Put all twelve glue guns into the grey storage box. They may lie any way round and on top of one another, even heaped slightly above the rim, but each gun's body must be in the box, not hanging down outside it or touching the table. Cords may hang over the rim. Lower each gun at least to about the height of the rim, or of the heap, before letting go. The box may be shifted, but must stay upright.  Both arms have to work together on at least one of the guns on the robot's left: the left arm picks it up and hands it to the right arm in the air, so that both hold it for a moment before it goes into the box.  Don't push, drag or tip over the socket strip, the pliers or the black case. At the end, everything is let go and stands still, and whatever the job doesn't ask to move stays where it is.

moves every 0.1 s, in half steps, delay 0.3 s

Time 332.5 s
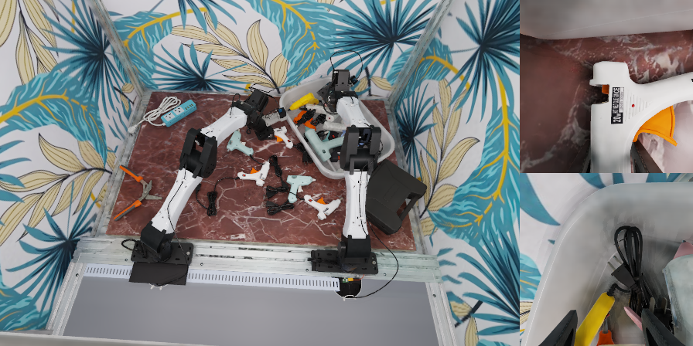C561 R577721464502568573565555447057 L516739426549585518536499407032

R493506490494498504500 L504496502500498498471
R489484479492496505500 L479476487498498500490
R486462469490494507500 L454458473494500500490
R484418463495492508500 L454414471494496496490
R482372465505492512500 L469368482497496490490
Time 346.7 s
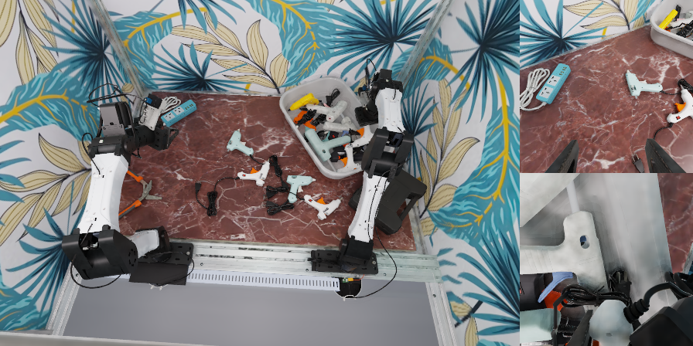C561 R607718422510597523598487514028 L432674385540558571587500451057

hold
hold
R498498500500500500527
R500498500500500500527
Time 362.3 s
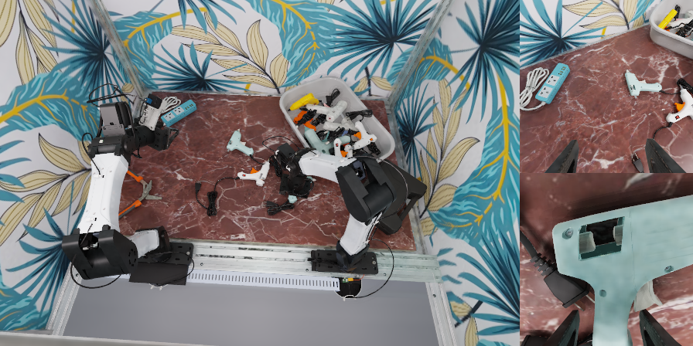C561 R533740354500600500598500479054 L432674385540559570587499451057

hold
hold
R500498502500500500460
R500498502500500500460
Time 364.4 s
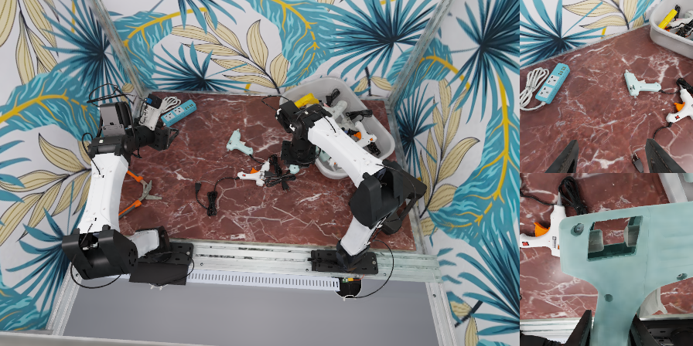C561 R533697365496600507599505485031 L432674385540559570587499451057

R585492633524484500490
R579496637526484498490
R578500643528486498490
R567534630518488497490
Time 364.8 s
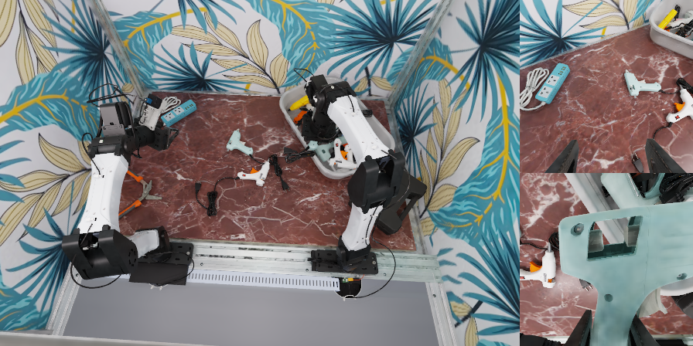C561 R549694385497599512599505486031 L432674385540559570587499451057

R558568612506490496490
R533606572490490497490
R515626543480492497490
R499610520480492499490
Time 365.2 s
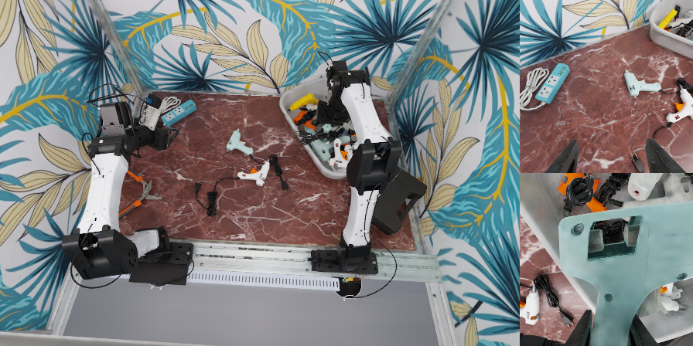C561 R564698405499598520599504489031 L432674385540559570587499451057

R495584514484494501490
R495538516
R493508513
R494500506
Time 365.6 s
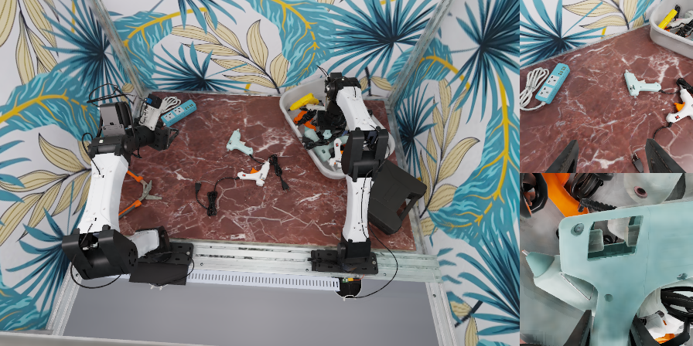C561 R568719411501600506600499492031 L432674385540559570587499451057

R494500504
R494498504
R494500504
R494498504
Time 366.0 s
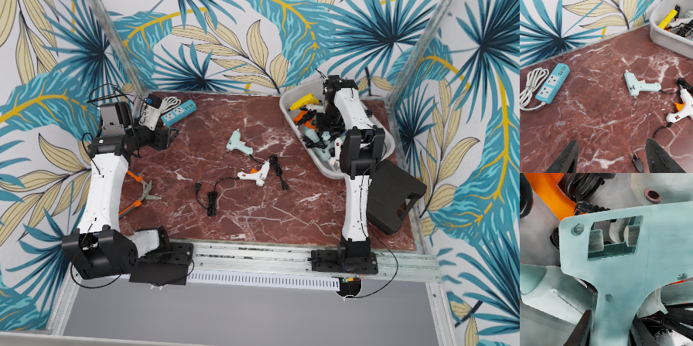C561 R568722412501600504600499493031 L432674385540559570587499451057

R494500504
R496498504
R496498504
R496498504
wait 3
R500500500500500500527
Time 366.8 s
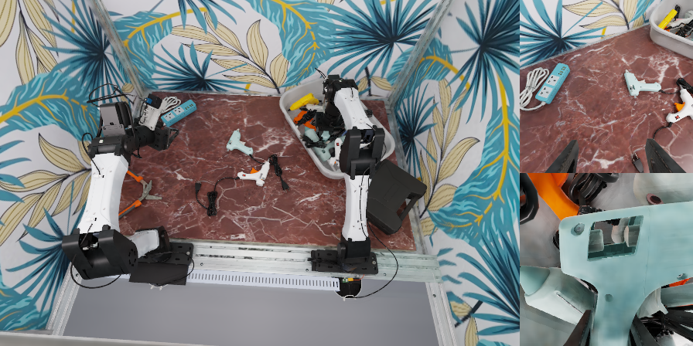C561 R567722413500600505600500493031 L432674385540559570587499451057

R500500500500500500527
R500500500500500500524
hold
hold
hold
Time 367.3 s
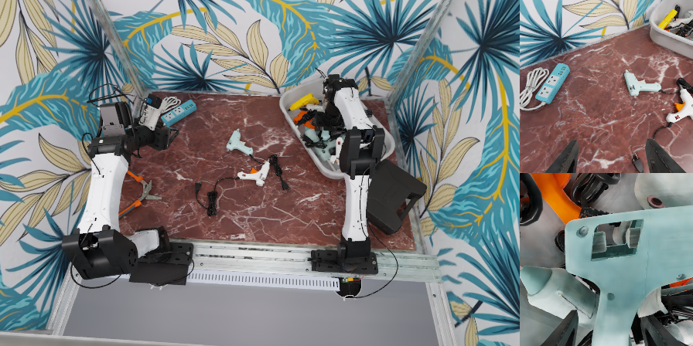C561 R567722413500600505600501493056 L432674385540559570587499451057

hold
R501468490504494498500
R501432484506488498500
R485384481516474497500
R469336484528462498500
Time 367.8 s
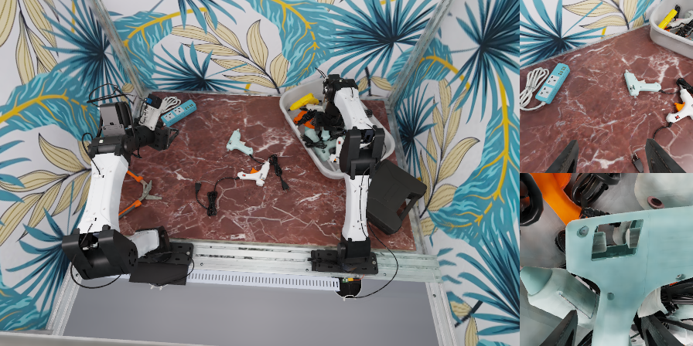C561 R567722413500600505600501494057 L432674385540559570587499451057

R424342465526440498500
R386374443520424495500
R360438419501414492500
R356488407489410489500
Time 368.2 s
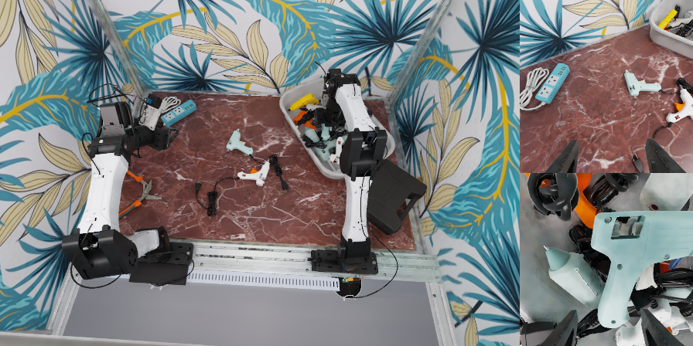C561 R565711412499599511600500506057 L432674385540558570587499451057

R364514407485412487495
R372514410487414487495
R370508416491414489495
R368510421493414490500
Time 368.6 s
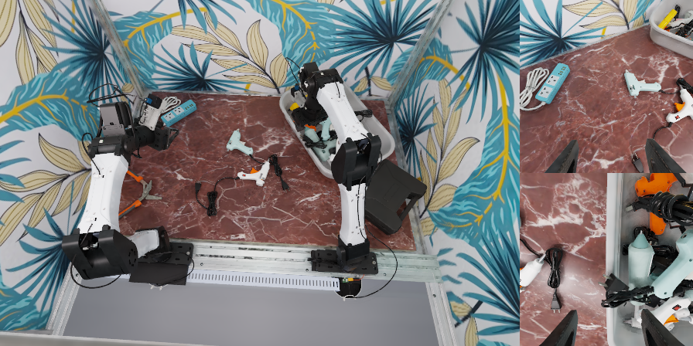C561 R544699404495599515590497543057 L432674385540558570587499451057

R369526427493418488500
R371544432491424489500
R383566434489432487500
R395574435489440487500
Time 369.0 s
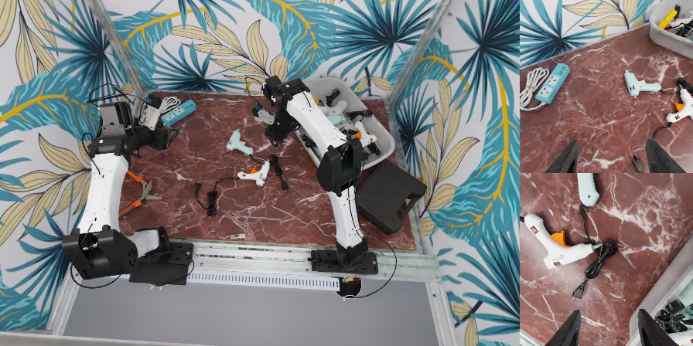C561 R516702390494600508557497582051 L432674385540558570587499451057

R420564447491454489500
R437550462495466490500
R471526482498480494500
R495508492498490494500
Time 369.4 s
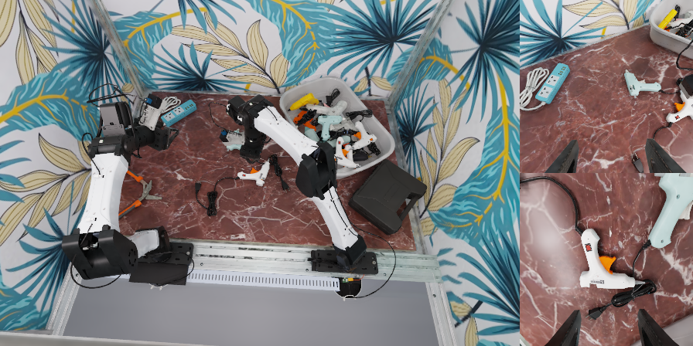C561 R495712379497600501524499597051 L432674385540558570587499451057

R510500495498496496500
R510498497
R512502495
R512502495
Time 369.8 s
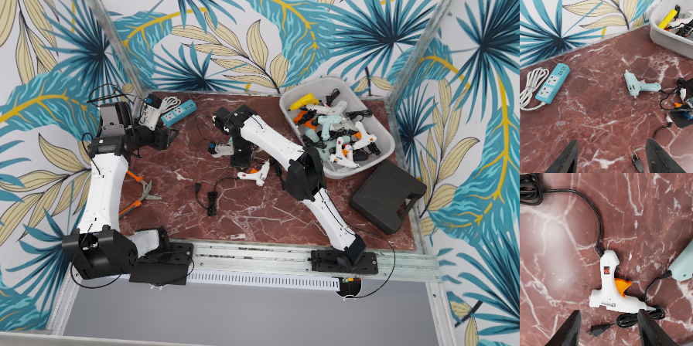C561 R488717376498600500513500599051 L432674385540558570587499451057

R510502495
R510502495
R508502495
R506502498
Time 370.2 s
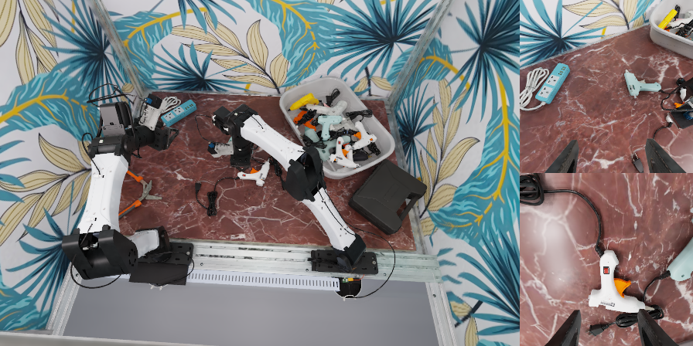C561 R488717376499600500512500599051 L432674385540558570587499451057

hold
R500494502
R500494502
R498494502
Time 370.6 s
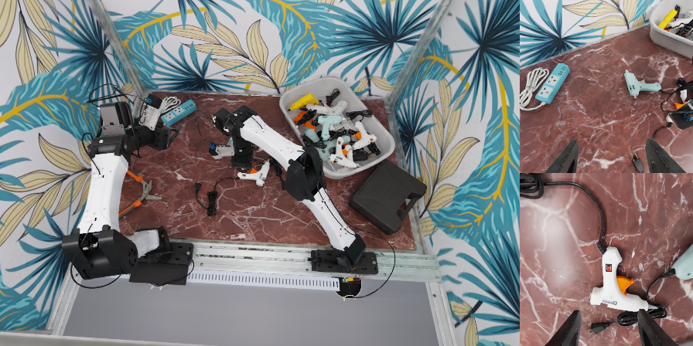C561 R489718375501600499512501599051 L432674385540558570587499451057

R498494502
R498494502
R498496502
R498496502
R498496502
R498496502
R496496502
R496496502
R498496502
R498496502
R498496502
R498496500
R498496500
R489524509504500504500
R477552520509500507500
R483578515506500504500
R489590511504500502500
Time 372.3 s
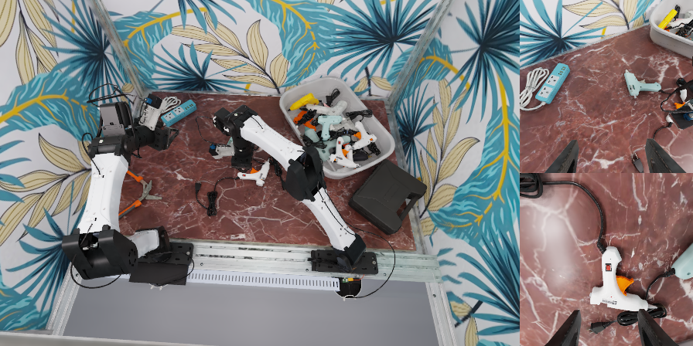C561 R489718375500600499512501599051 L432674385540558570587499451057

R492582507
R492574507502500502500
R496560504502500502500
R498554500500500500500
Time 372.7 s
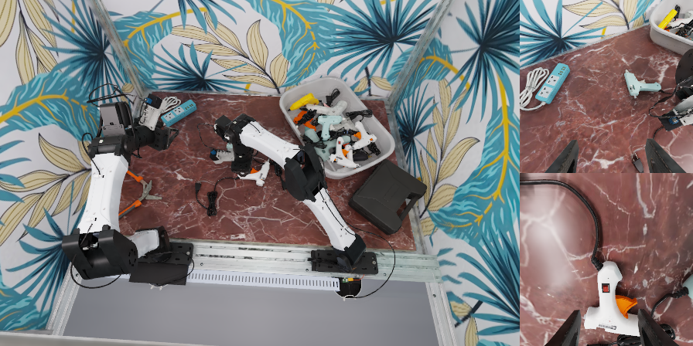C561 R488729376500600499512501599051 L432674385540558570587499451057

R504546496
R504532496
R504526496
R506524494
